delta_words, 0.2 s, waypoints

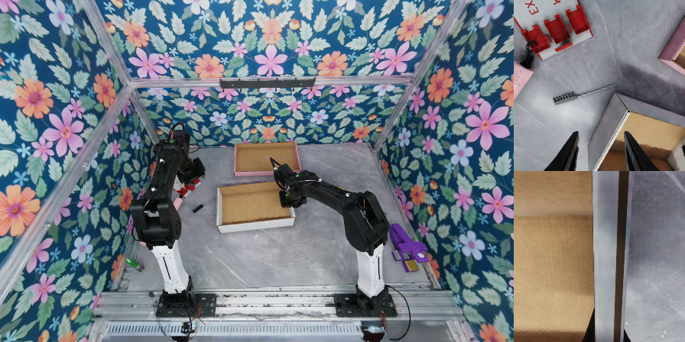R 130 860 483, 0 97 23, 99 -3 11, 10. L -252 750 534, 14 97 19, 86 -22 47, 42. Camera 910, -1 79 61, 100 2 0

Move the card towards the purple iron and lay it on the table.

R right 17 up 8 away 11 cw 1 close 10 L left 14 down 16 away 13 tipnear 2 ccw 5 tipleft 2 open 1
